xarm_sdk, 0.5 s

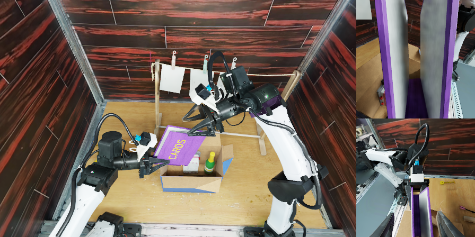R 234 31 441, -28 90 -32, 96 23 -18, 60. L 193 107 304, 21 -95 -22, -94 -26 21, 32. Camera -101 53 893, 63 2 -78, 3 -100 0
right.set_servo_cartesian([234.2, 30.8, 441.3, -150.4, -68.1, 75.8])
right.set_gripper_position(554)
left.set_servo_cartesian([193.3, 107.0, 304.3, 135.9, -72.2, -31.9])
left.set_gripper_position(300)

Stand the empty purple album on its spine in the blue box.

right.set_gripper_position(551)
left.set_servo_cartesian([189.5, 105.0, 308.9, 137.6, -73.7, -35.0])
left.set_gripper_position(206)
